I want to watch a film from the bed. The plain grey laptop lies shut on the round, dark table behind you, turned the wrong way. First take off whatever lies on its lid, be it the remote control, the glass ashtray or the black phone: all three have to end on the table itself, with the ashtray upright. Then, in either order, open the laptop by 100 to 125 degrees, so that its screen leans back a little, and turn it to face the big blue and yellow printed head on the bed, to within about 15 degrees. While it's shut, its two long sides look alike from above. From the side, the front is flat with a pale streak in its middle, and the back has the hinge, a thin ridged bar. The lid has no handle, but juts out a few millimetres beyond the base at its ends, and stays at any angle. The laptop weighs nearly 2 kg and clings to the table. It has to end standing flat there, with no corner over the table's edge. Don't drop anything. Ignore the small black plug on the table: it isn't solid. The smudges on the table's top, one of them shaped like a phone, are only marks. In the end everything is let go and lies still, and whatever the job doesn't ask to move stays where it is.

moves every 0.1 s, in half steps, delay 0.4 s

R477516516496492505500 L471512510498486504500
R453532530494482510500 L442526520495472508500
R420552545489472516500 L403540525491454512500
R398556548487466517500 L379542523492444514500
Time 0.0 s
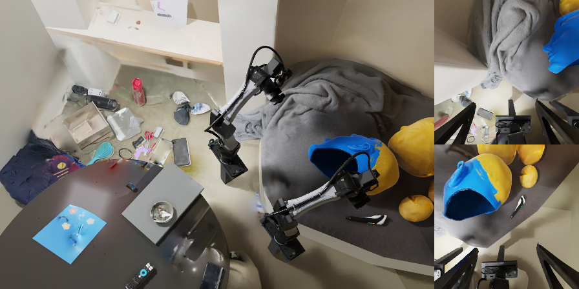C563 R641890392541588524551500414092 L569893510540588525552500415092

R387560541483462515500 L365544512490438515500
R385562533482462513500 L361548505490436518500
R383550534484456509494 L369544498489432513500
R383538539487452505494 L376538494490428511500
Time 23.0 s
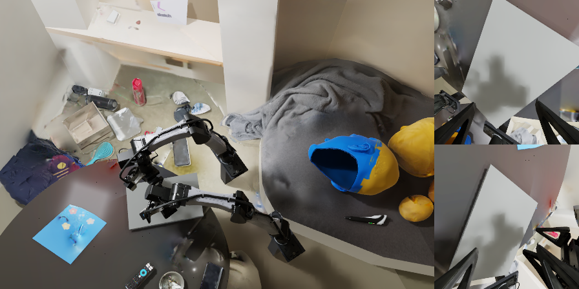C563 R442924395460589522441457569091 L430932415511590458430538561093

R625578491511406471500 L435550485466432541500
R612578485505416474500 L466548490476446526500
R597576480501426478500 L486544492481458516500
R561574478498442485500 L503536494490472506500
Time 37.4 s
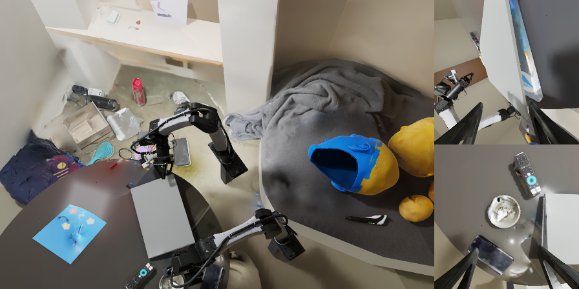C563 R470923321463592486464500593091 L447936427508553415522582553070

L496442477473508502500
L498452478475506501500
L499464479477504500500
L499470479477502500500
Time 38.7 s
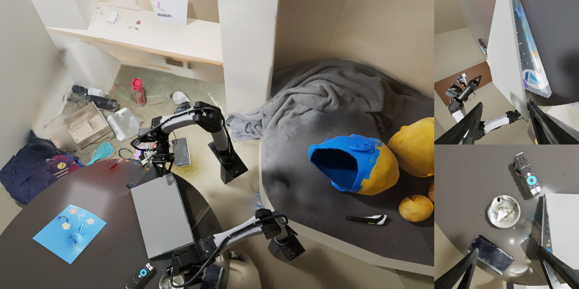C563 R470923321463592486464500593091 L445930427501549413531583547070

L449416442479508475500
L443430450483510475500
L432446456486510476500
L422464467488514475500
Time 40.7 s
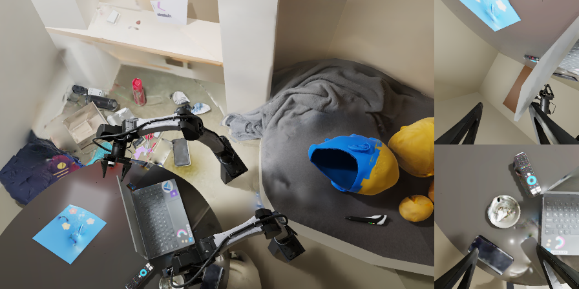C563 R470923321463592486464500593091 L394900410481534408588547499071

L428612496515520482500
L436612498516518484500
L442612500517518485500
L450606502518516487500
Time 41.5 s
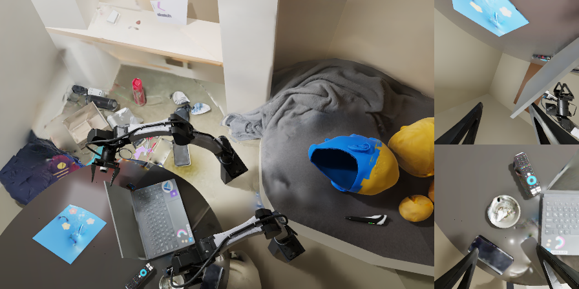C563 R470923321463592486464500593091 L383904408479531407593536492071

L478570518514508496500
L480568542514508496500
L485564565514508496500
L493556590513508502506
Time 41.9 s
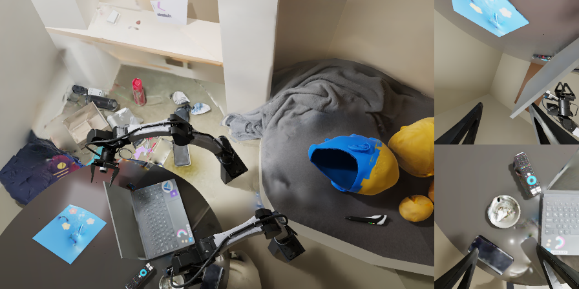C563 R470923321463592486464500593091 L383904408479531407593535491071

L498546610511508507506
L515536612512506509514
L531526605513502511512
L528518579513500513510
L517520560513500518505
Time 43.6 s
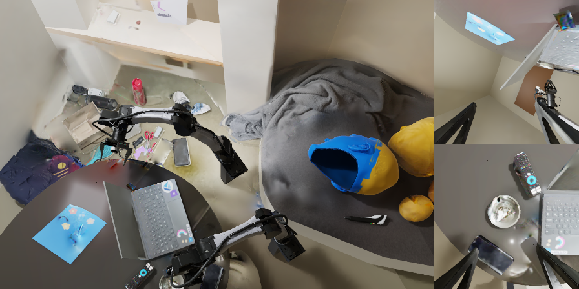C563 R470923321463592486464500593091 L391907433478534409593535491091

L497510499
L497510499
L497504499
hold
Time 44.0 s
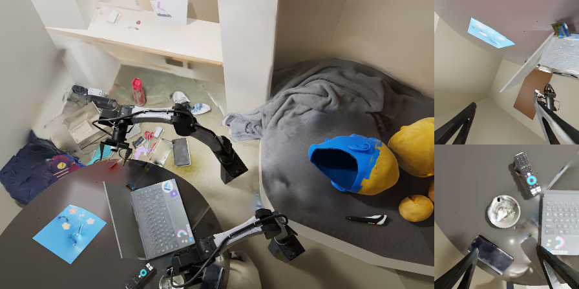C563 R470923321463592486464500593091 L391908433477537410593537491091

L500494500
L500492500
L500494500
L500494500
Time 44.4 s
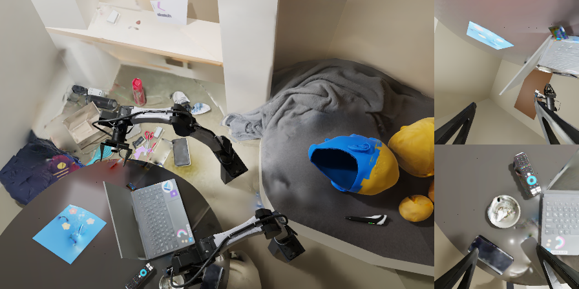C563 R470923321463592486464500593091 L390910433478538410594534491091

L500496500
hold
hold
hold
hold
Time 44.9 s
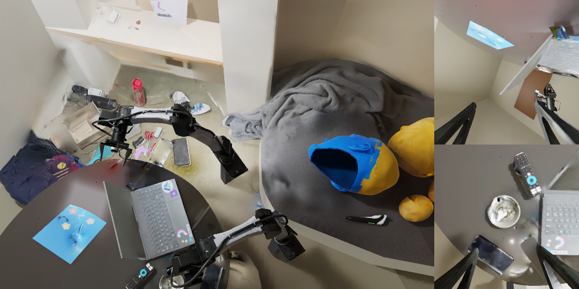C563 R470923321463592486464500593091 L390910433477538410593535491091

hold
hold
hold
hold
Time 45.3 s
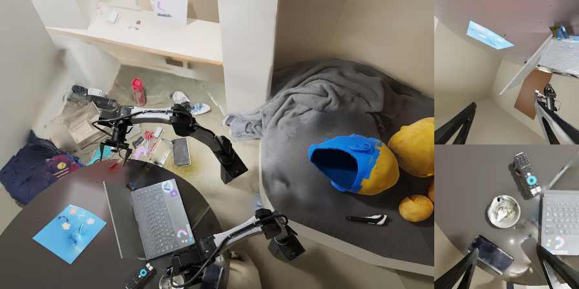C563 R470923321463592486464500593091 L390910433477538410593535491091

hold
hold
hold
hold
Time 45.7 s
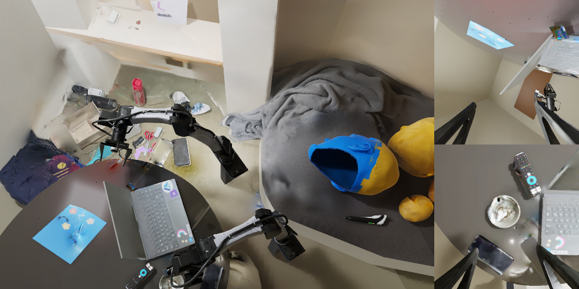C563 R470923321463592486464500593091 L390910433477538410593535491091

done
